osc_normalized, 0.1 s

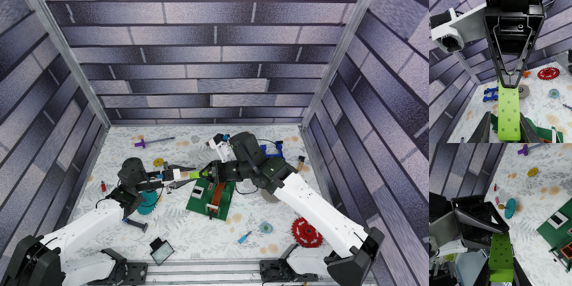R 229 -13 323, 23 79 -57, 43 -61 -67, 23. L 243 32 296, 18 -98 -3, -88 -15 -46, 31. Camera -115 -36 903, 63 -1 -78, -2 -100 0

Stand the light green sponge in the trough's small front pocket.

[0.000, 0.000, 0.000, 0.000, 0.000, 0.000, 1.00, -0.008, 0.011, -0.003, 0.002, 0.004, -0.006, 0.36]
